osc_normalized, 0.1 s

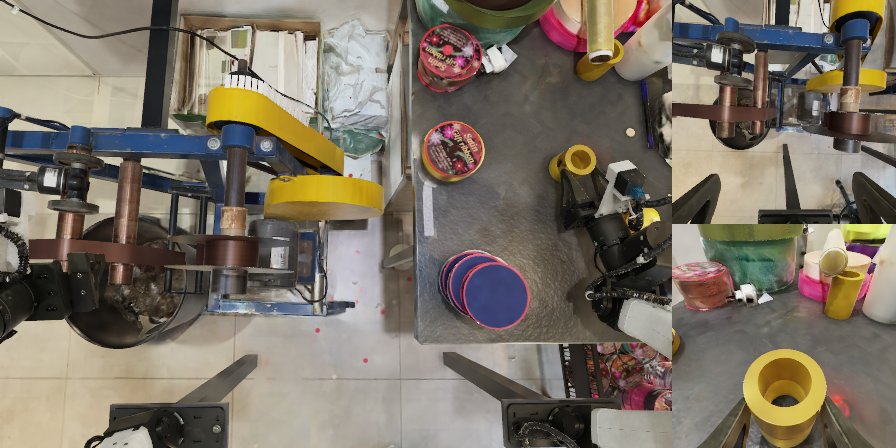R 434 -372 51, 94 19 -26, 20 -98 0, 48. L 272 395 253, 43 -2 -90, 3 -100 3, 94. Camera 233 53 843, 14 0 -99, -1 -100 0

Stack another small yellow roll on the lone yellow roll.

[0.000, 0.000, 0.000, 0.000, 0.000, 0.000, -0.34, 0.000, 0.000, 0.000, 0.000, 0.000, 0.000, -1.00]
